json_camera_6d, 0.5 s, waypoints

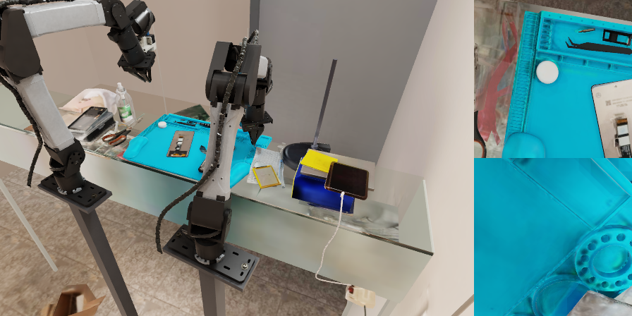R 54 -56 967, -1 80 60, 96 -17 24, 2. L -293 -258 951, 10 47 88, 97 14 -18, 13. Camera 591, 1 -80 -60
{"right": {"position": [0.054, -0.056, 0.967], "rotation": [-0.291, -0.577, 0.763, 0.957, -0.166, 0.240], "gripper": 0.002}, "left": {"position": [-0.293, -0.258, 0.951], "rotation": [0.206, -0.874, 0.440, 0.974, 0.139, -0.180], "gripper": 0.013}}

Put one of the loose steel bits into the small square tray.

{"right": {"position": [0.054, -0.063, 0.965], "rotation": [-0.293, -0.584, 0.757, 0.956, -0.168, 0.241], "gripper": 0.000}, "left": {"position": [-0.293, -0.257, 0.951], "rotation": [0.209, -0.874, 0.439, 0.974, 0.144, -0.177], "gripper": 0.014}}
